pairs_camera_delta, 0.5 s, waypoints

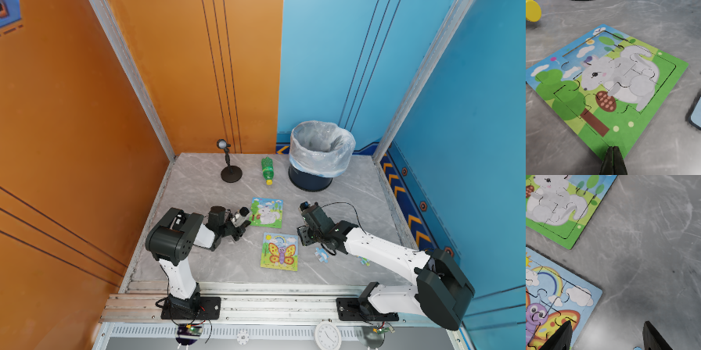R 169 222 858, -20 17 96, 93 -28 24, 54. L -64 215 964, 72 -5 70, 55 65 -52, 0. Camera 897, -1 -64 -77

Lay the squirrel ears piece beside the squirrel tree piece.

R: position x=+40 y=+45 z=-7 rotation rx=+0.5 ry=-2.5 rz=-3.5 grip=+1 | L: position x=-5 y=+14 z=+5 rotation rx=-3.4 ry=-1.7 rz=+0.3
